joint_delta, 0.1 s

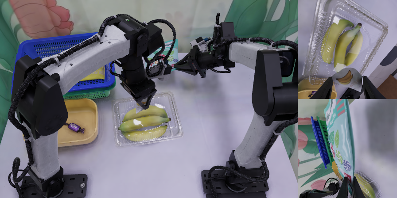R joints 2 105 66 -27 -56 31, 379 -128 118, 20 83 -52, -16 -49 -85, 7. L joints -44 112 103 -85 16 15, 220 3 155, -25 -13 -96, -81 -51 28, 50. Camera -128 -9 768, 50 -2 -87, -3 -100 0

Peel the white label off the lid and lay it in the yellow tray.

R539465526501522567493 L525410397550453558490
